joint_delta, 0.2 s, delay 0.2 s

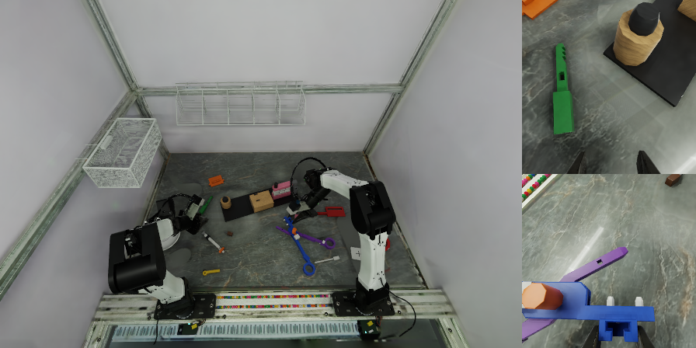R joints 18 122 87 -69 -44 -109, 301 -89 71, -37 62 -69, 86 51 -1, 26. L joints 17 89 33 -4 35 38, 322 299 41, 56 -44 -71, -54 -84 9, 39. Camera -114 58 871, 64 -2 -77, -2 -100 1

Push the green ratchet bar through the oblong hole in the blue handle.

R500500500500500500488 L512481486554451463501
